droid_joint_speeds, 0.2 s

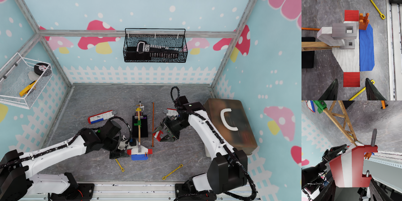R joints 15 82 72 -76 -49 44, 207 -117 209, -15 73 -66, -52 -63 -58, 54. L joints -48 75 48 -35 20 34, 164 40 111, 3 -56 -83, -100 -7 0, 44. Camera -117 -75 883, 63 -1 -78, 0 -100 1

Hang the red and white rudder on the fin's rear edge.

[0.00, 0.00, 0.00, 0.00, 0.00, 0.00, 0.58, -0.23, -0.06, 0.46, -0.38, -0.57, 0.66, 0.83]
